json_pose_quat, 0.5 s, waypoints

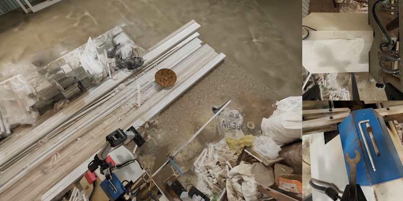R 357 -190 113, 11 64 -76, 98 -19 -1, 9. L 268 350 366, 46 -2 -89, 0 -100 3, 94. Camera 77 8 1524, -27 -32 -91, -76 65 0
{"right": {"position": [0.357, -0.190, 0.113], "rotation": [0.223, -0.724, -0.598, -0.263], "gripper": 0.009}, "left": {"position": [0.268, 0.350, 0.366], "rotation": [0.014, 0.971, 0.006, 0.237], "gripper": 0.094}}

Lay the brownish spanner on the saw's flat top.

{"right": {"position": [0.403, -0.265, 0.126], "rotation": [0.212, -0.705, -0.641, -0.217], "gripper": 0.000}, "left": {"gripper": 0.095}}
